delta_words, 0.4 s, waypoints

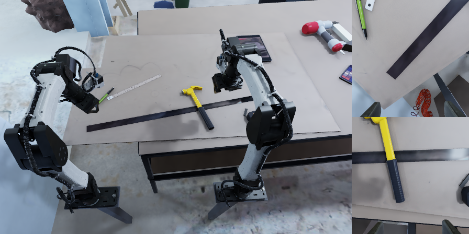R 203 671 570, -6 98 21, 98 1 21, 60. L -346 685 494, 11 97 20, 82 3 -57, 67. Camera 888, 1 84 54, 100 -1 0

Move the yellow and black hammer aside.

R left 34 down 33 away 35 tipnear 4 ccw 3 tipright 2 L right 19 down 39 away 11 tipnear 4 cw 14 tipleft 1 close 1
